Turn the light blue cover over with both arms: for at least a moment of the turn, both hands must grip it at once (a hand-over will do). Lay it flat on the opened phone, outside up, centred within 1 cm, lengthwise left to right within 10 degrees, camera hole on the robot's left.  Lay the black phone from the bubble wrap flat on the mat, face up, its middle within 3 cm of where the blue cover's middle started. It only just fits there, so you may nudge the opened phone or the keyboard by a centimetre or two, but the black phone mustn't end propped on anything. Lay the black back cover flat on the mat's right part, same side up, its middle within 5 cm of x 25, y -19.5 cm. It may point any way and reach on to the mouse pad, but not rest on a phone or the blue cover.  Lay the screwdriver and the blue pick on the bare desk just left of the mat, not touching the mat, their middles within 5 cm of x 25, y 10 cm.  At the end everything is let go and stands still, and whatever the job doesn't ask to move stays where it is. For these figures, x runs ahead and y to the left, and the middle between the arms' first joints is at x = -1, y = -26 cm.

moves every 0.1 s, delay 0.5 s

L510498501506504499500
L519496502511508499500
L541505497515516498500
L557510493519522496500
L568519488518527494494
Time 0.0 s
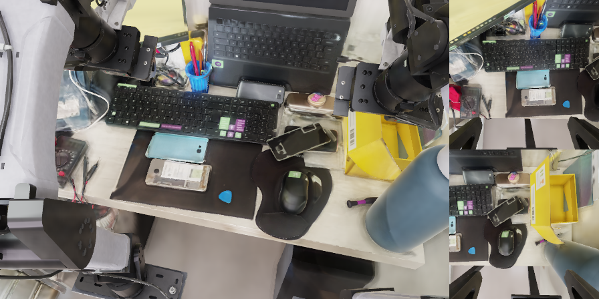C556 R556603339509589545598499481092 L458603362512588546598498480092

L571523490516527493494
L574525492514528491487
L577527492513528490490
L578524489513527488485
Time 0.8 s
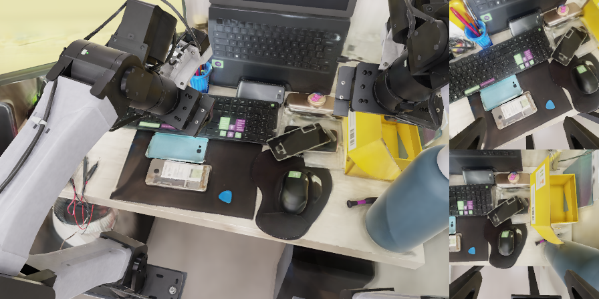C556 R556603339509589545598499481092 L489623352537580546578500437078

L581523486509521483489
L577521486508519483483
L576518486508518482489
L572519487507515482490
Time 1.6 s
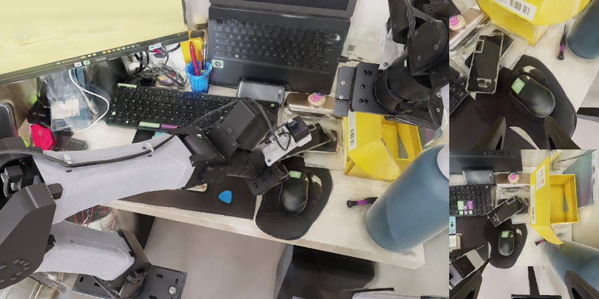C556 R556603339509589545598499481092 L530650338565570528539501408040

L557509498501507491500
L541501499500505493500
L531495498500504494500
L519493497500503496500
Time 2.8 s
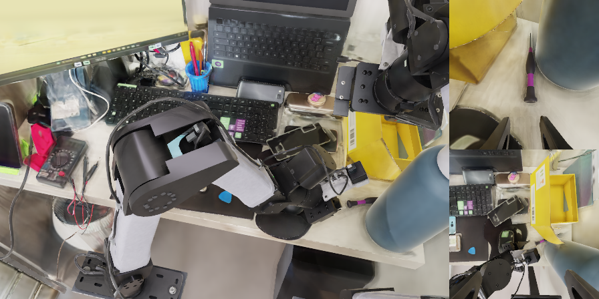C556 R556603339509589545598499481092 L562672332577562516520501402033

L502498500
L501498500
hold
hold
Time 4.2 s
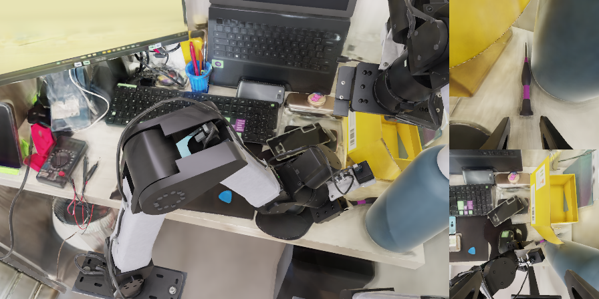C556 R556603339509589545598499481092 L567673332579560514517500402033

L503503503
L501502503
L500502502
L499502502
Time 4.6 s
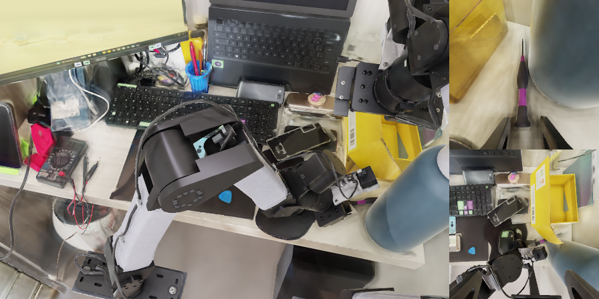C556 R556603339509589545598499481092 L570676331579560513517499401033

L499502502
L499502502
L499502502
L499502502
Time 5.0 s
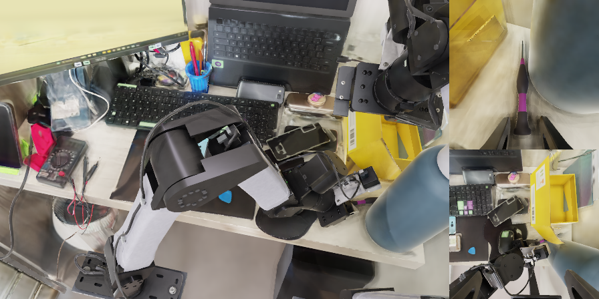C556 R556603339509589545598499481092 L571677331580559513516499401033

L499502502
L499502501
L499502501
L499502500
L499502500
L499502500
L499502500
L499502500
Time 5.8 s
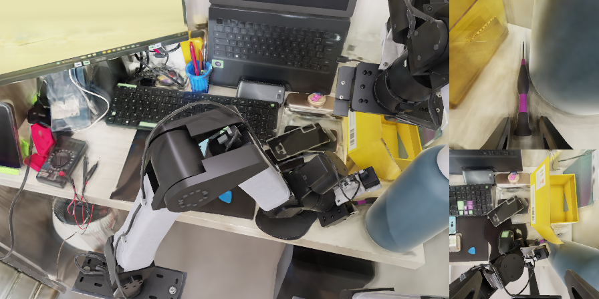C556 R556603339509589545598499481092 L571677332580559514517500401033

L499502500
L498502500
L498501500
L498501500
L498501499
L499501500
L499501499
L499501500
L498501500
L498502500499500501468
L498501500499500501468
L498502499499500501484
L499501499499500501484
L499501499499500501484
L498499499
L497497499
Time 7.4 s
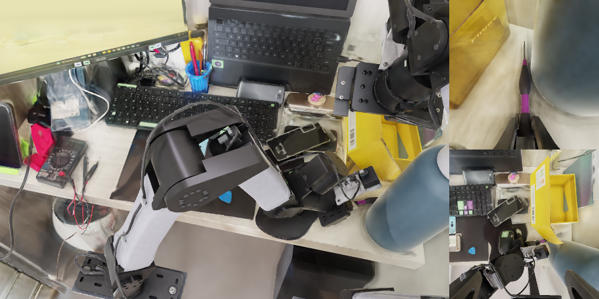C556 R556603339509589545598499481092 L571677332580559515518500402017

L493491499
L490486499
L485475497500501500490
L481465496
L468455495501502497490
L459450495502503495490
L449455494502503496490
L447463492502503497490
L459477493502502499490
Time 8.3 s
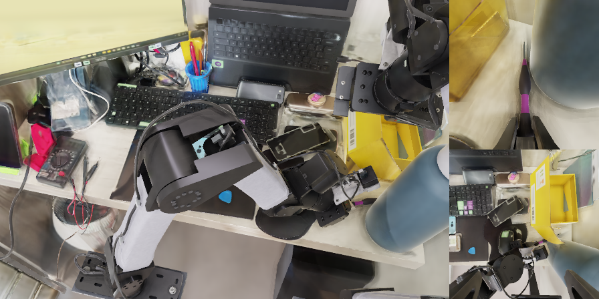C556 R556603339509589545598499481092 L567675331577562514518499402017

L471487496
L486494498
L491496499501502498490
L496493499502502497490
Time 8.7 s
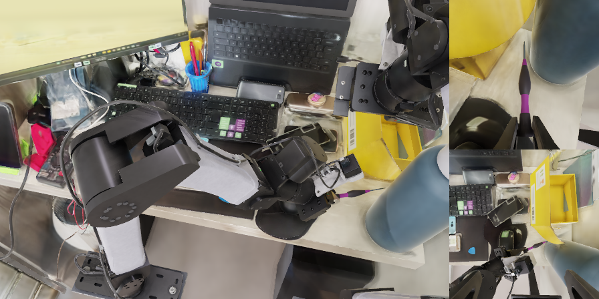C556 R556603339509589545598499481092 L553661330578560514519498402017

L498490499503502496490
L499489500503502495490
L499489500503502495490
L501489501503502495490
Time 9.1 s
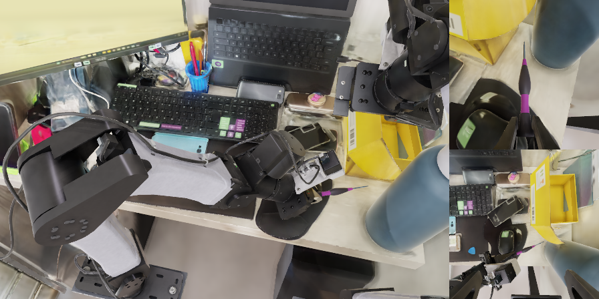C556 R556603339509589545598499481092 L547660329577562514520498402017

L503489501503502496490
L504492501503501496490
L503494501502501497490
L502497501
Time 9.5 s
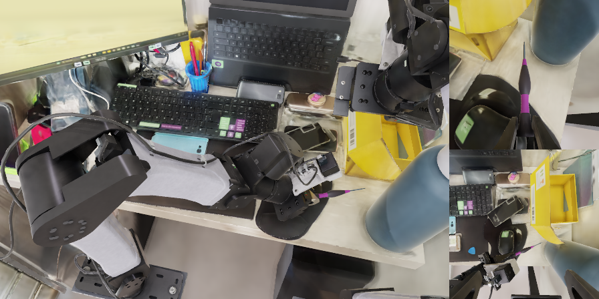C556 R556603339509589545598499481092 L545661328577563513519498402017

L501499501
hold
hold
hold
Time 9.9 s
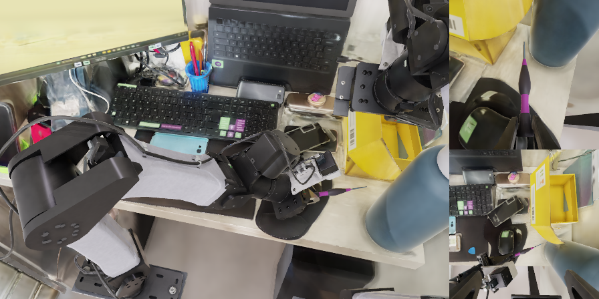C556 R556603339509589545598499481092 L545659328579560514518499402017

hold
L488497504499497501490
L476493508499495501490
L453492517499491503490
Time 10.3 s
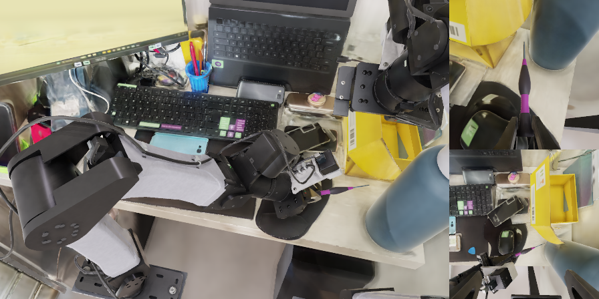C556 R556603339509589545598499481092 L546658329580559514517500401017

L436495522498488506490
L425503525496487509490
L422509523494488511490
L423513520493487511490
L424515517492487510490
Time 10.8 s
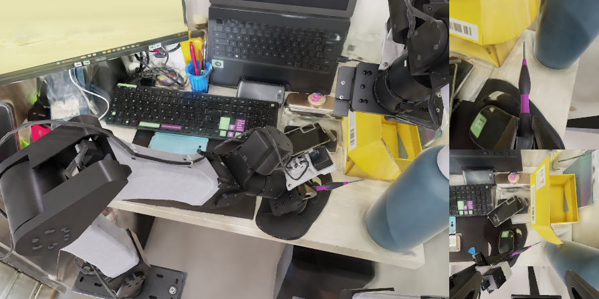C556 R556603339509589545598499481092 L540654332580557519522501403017

L424514514492485508490
L425513512491484506490
L425513508491483504490
L427513505492483502490
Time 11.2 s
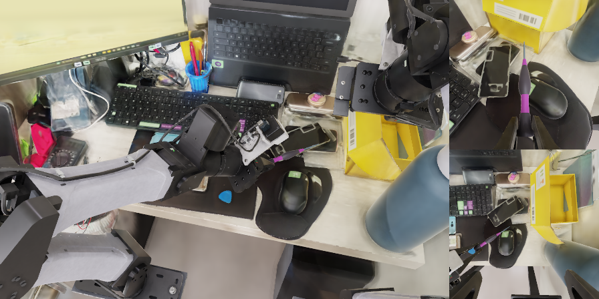C556 R556603339509589545598499481092 L519650345574557534539503408017

L427513500493483501490
L428512497494483499490
L429514490496483498490
L431515486498483497490
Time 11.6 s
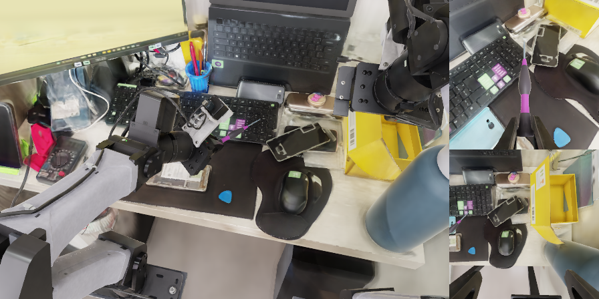C556 R556603339509589545598499481092 L489650357559562552563505423017

L434520478500484496490
L437523474502484496490
L447534467503483495490
L455541464504482496490
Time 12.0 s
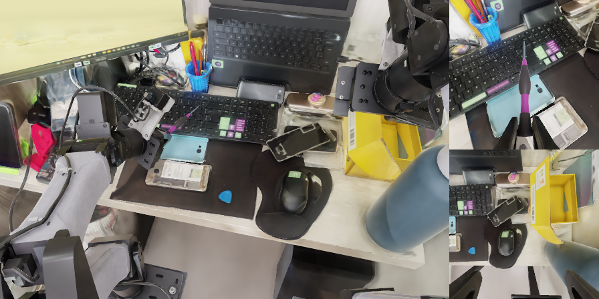C556 R556603339509589545598499481092 L461651361541562567583506444017

L478541475504490497490
L493536489503497498490
L505527500503503499490
L507522502502503499490
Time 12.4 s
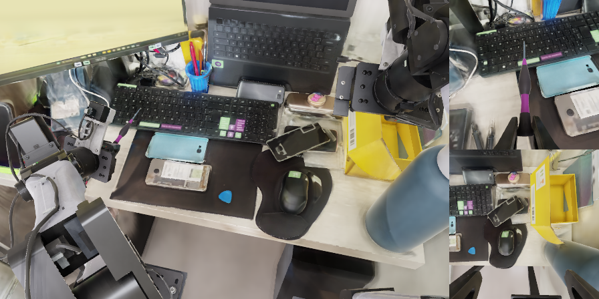C556 R556603339509589545598499481092 L434658354521560577595506470017

L509516501501503497490
L511514499500503495490
L510509498499502495490
L510506498499502495490
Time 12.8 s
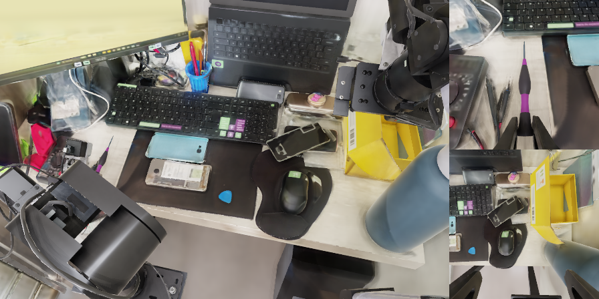C556 R556603339509589545598499481092 L428672346513560579598503482017

L510503499499503495490
L510503499499502495490
L510504499499503494490
L510504499499502494490
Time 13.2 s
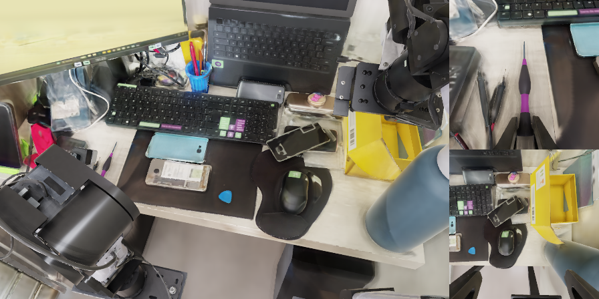C556 R556603339509589545598499481092 L428676346513559579598504482017

L509504498499502494490
L507502499499501496490
L505502498499501497490
L504502498499500497490
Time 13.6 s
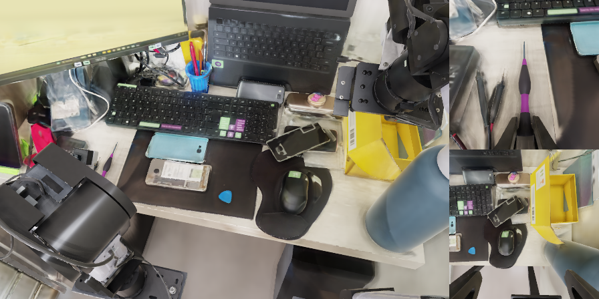C556 R556603339509589545598499481092 L428676346513559580598504481017

L504502498
L502502499
L501501499
hold
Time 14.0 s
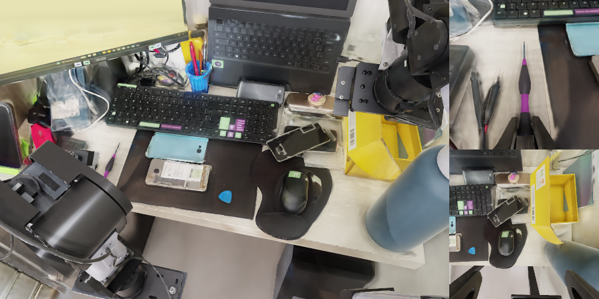C556 R556603339509589545598499481092 L429677346515558580598501480017

hold
hold
L500501499499500500516
L500501499499500500516
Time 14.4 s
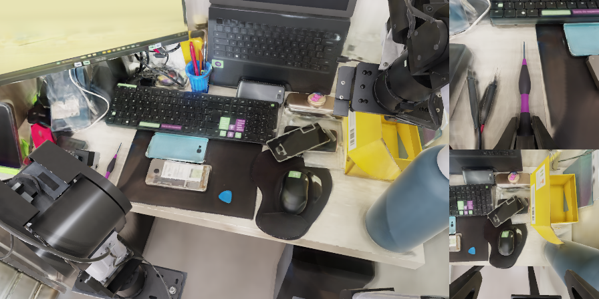C556 R556603339509589545598499481092 L430677346517559579598500480017

L500500500499500500514
hold
L498500500
L498500500
L498497500
L498494500
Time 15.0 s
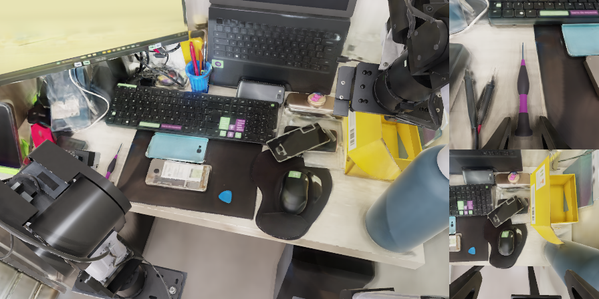C556 R556603339509589545598499481092 L431677346518558579598499479031

L504487495496499497500
L510480491493498494500
L512475492488497491509
L517476492482497488509
L527480494474500486507
L534481495470503487500
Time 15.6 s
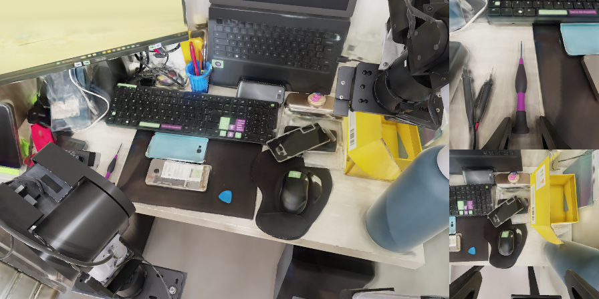C556 R556603339509589545598499481092 L432677345518559578598497480031

L543483498469509492500
L546486499470512496500
L550492498473515501500
L549496498475516505500
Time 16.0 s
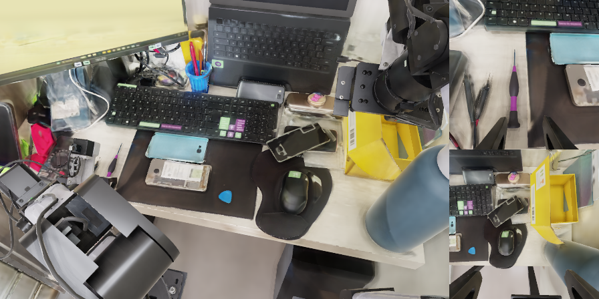C556 R556603339509589545598499481092 L435668344521565573598491480040

L549500497479517509500
L548502498481517512500
L548506497484517516500
L548508497487516518500
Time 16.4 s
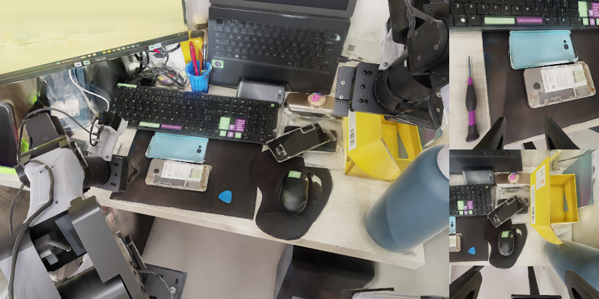C556 R556603339509589545598499481092 L453661346538581544590477464041

L547512496491514522500
L547515496494512524500
L543521495498509527500
L540525495502507528500
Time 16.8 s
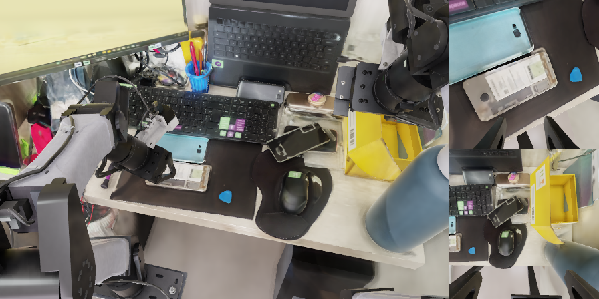C556 R556603339509589545598499481092 L473662344539591514579475444041

L527520498505504521500
L516512502506501514500
L506503508506498507500
L502499512506497504500
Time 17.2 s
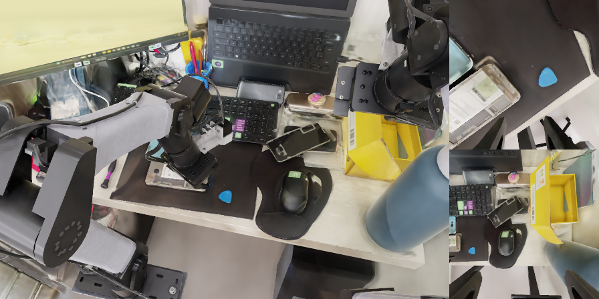C556 R556603339509589545598499481092 L492667339519598496568484428041

L502499511505497502500
L502500509504498502500
L502500508503499501500
L502500508503499501500
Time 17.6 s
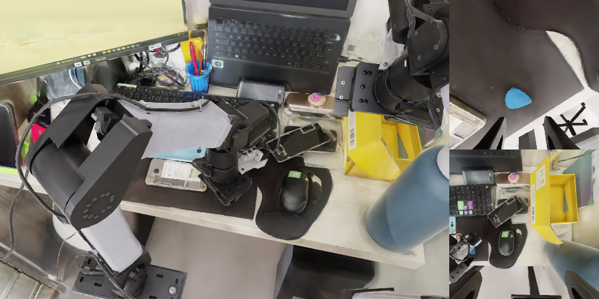C556 R556603339509589545598499481092 L499672335502600495564495423041

L502500507
L502500506
L502500504
L502500502
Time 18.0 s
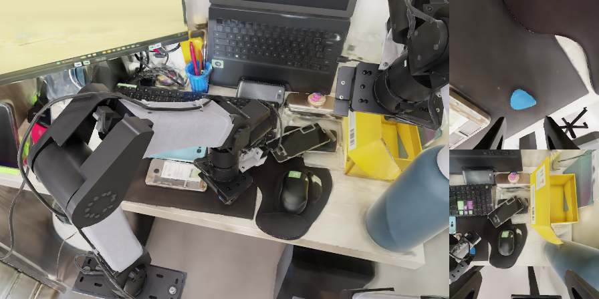C556 R556603339509589545598499481092 L499672336501600497565497424041

L502500502
L502500501
hold
hold
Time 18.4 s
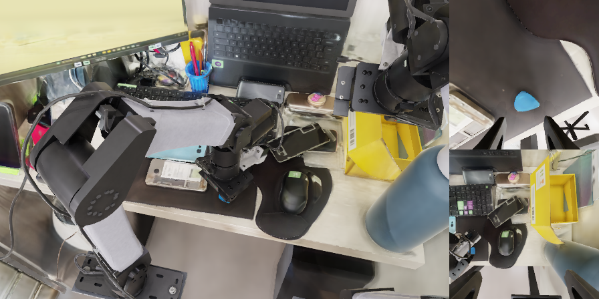C556 R556603339509589545598499481092 L499672337500600499566499424041

hold
hold
L502503500501497499500
L504507501501493498500
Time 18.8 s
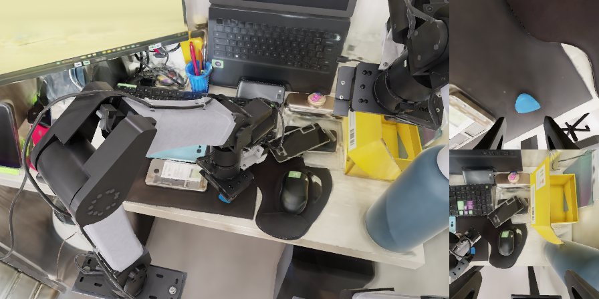C556 R556603339509589545598499481092 L500672337500600499566499425041

L502513499501492499500
L499519496500493500500
L494521491498496502500
L490520489497498503500
L490514491498498502500
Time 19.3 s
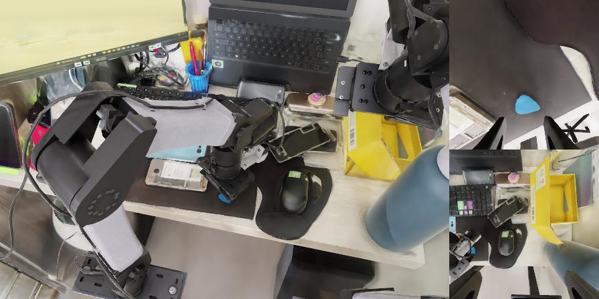C556 R556603339509589545598499481092 L501672338502600501567499426041

L492509493
L493507494
L493506494
L492506493
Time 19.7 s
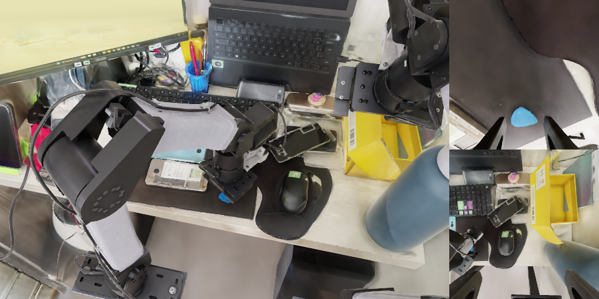C556 R556603339509589545598499481092 L502676338502600501571499429041

L492506493498500502500
L493504494498500502500
L493504494498500502500
L493504494498500502482
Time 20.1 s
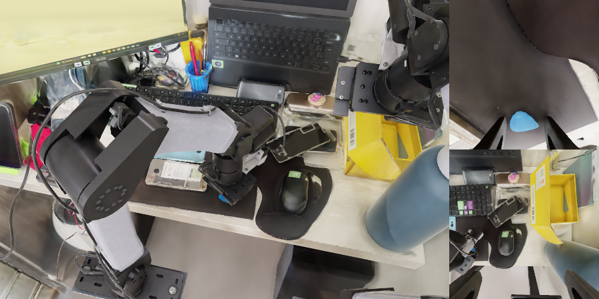C556 R556603339509589545598499481092 L502677338502600501571499430041

L493504494498500502482
L492504494498500502490
L492504495498500503495
L492504495498500503495
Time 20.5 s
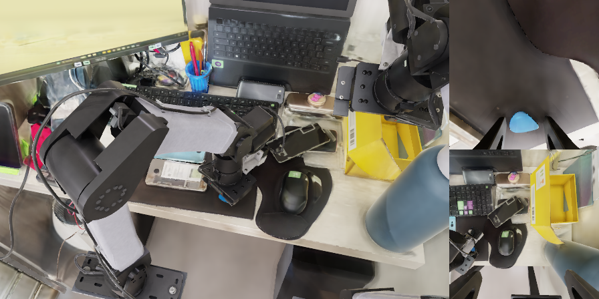C556 R556603339509589545598499481092 L501678338502600502571499430041

L492504495498500503495
L492504495498500503505
L492504495498500503500
L492504495498500503500
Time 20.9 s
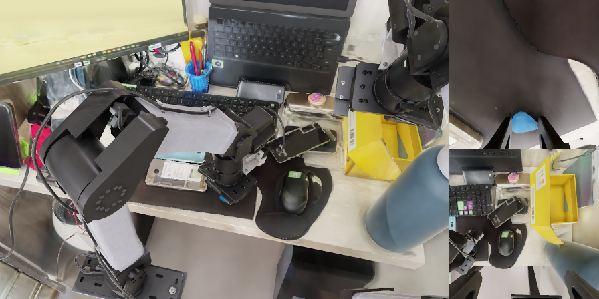C556 R556603339509589545598499481092 L502678337503600501571499430029

L492504495498500503500
L492504495498500503500
L492504495498500503500
L492504495498500503500
L492504495498500503500
L489493492497500504500
L486483489496500505500
L483468490496501505500
L485454494498502503500
R490505508500498501477 L473454512501499500500
R481511516501497502477 L458463525503496498500
R460526527498492504460 L434480532501491500500
R444540535496490505460 L425490533499489501500
R435550538493489505462 L422496530498490501500
R432553537492491506481 L421498526497490501500
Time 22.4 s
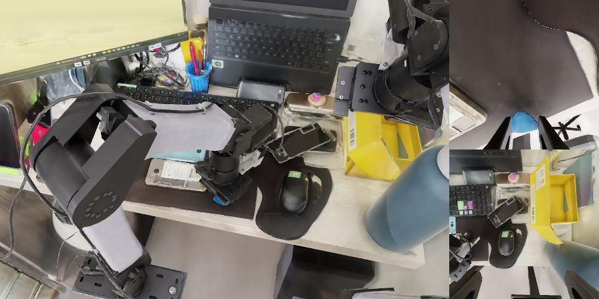C556 R556603339509589545598499481082 L498670336500600499571499430029

R434553534492494505493 L423499525496490501500
R434555531491496505500 L425500527495489500500
R437559525489498504500 L427498533497489500500
R439560522487500503500 L426496535499488499500
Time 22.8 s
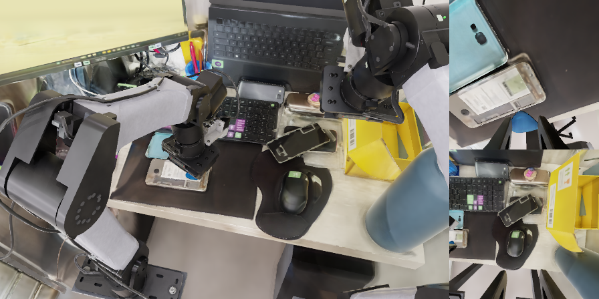C556 R541613347502592540600500494026 L476666349501600501584499445029

R441558522487503502500 L429498536501488500500
R441555524488505502500 L432500536503488500500
R445558519487508501500 L455509526504493501500
R450562514484510499500 L474515519505498501500
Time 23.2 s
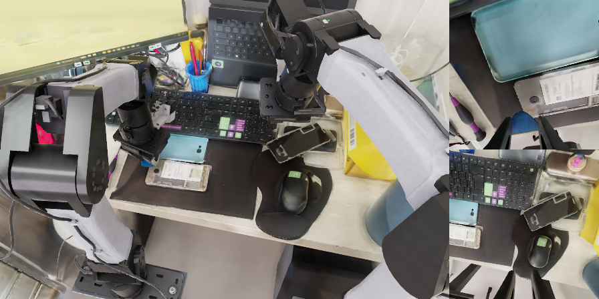C556 R524629354498596530600501502019 L454668356501600497592498461029

R458560509483513498500 L490519510504501501500
R466556506483516497500 L496523505502502500500
R479534501487513498500 L499522498
R488514500492510499500 L500518495498502499500
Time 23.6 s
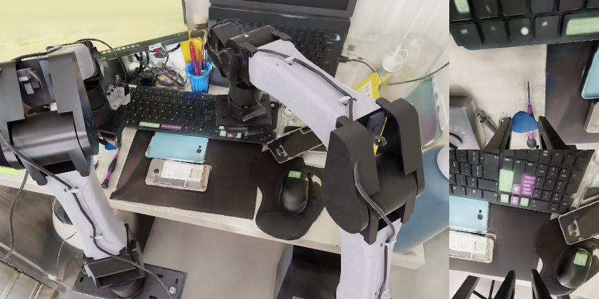C556 R503652362499599513600501502019 L429670369500600499598499480029

R497501493494506499500 L499509498
R500498490495504498500 L498504500
R503504486493502497500 L498503500
R503505486493501497500 L498502500
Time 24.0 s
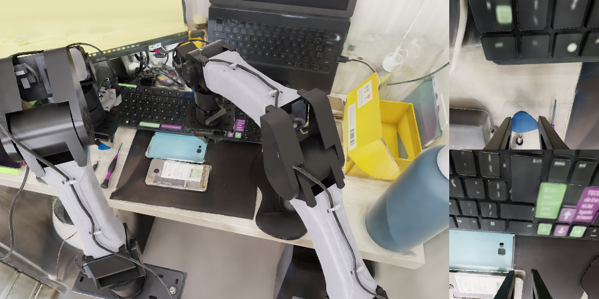C556 R489671371500600503600501491019 L427676370500600500598500480029

R502505487494501497500 L498502500
R502506488494501498500 L498502499
R502506489494501498500 L499502500
R501506491495500498500
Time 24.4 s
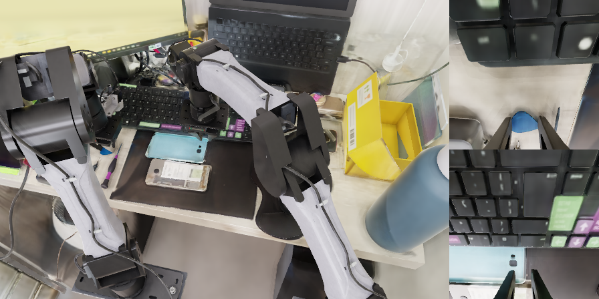C556 R488670372498600504599502487019 L427678370500600500598500480029

R501505494497500498500
R501502497
hold
hold
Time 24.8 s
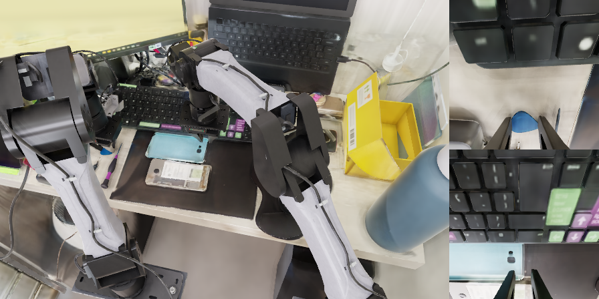C556 R488670371499600501599501486019 L427678370500600500598500479029

hold
hold
hold
R497508503502500501500
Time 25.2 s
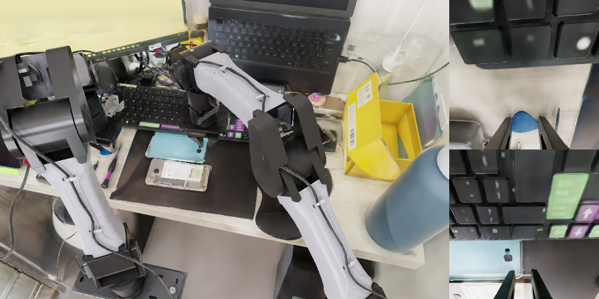C556 R488671369501600498599499486019 L427678370500600500598500478029

R493517505504500502500
R496523502502500501500
R498523499501500500500
R497513502
R497508503
R497505504
R498505503
R498505502
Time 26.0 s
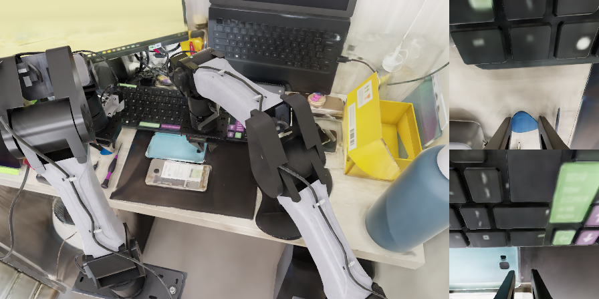C556 R489676368502600496599498486019 L427678370500600500598500478029

R498505502
R498504502
R498504501
R499503501501500501481
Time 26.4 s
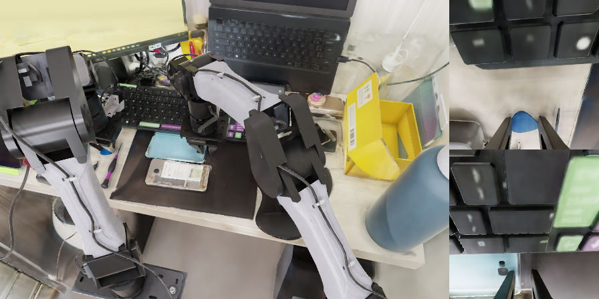C556 R488677368502600497599498486019 L427678370500600500598500478029

R499502501501500501481
R502501501501500500494
R502502501
R502502501
R502502501
